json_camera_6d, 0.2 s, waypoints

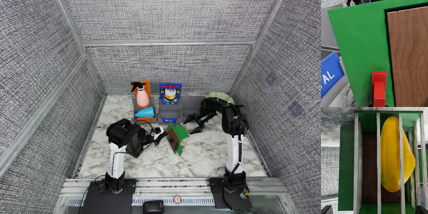R 180 135 862, -83 56 5, 41 67 -61, 79. L 34 177 883, 91 -22 34, 37 79 -48, 8. Camera 856, -2 -66 -75
{"right": {"position": [0.180, 0.135, 0.862], "rotation": [0.379, 0.485, 0.788, 0.414, 0.672, -0.614], "gripper": 0.079}, "left": {"position": [0.034, 0.177, 0.883], "rotation": [0.163, -0.568, -0.807, 0.374, 0.792, -0.482], "gripper": 0.008}}

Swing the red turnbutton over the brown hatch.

{"right": {"position": [0.180, 0.135, 0.861], "rotation": [0.379, 0.487, 0.787, 0.413, 0.672, -0.615], "gripper": 0.080}, "left": {"position": [0.035, 0.176, 0.884], "rotation": [0.163, -0.567, -0.807, 0.381, 0.791, -0.479], "gripper": 0.048}}
